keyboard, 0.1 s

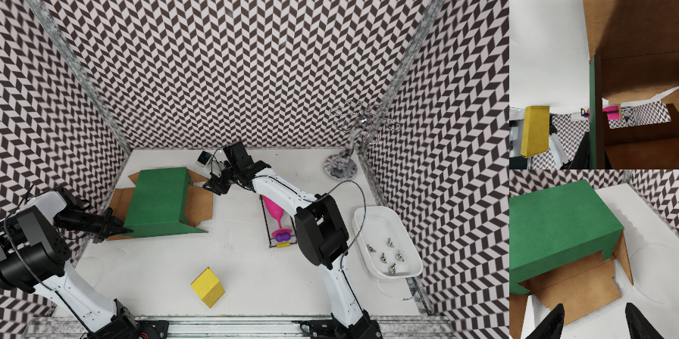R -167 644 480, -77 58 26, 32 0 95, 59. L -429 713 323, 71 69 12, -7 -10 99, 4. Camera 797, -1 77 64, 100 1 0

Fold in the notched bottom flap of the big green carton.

L> x4
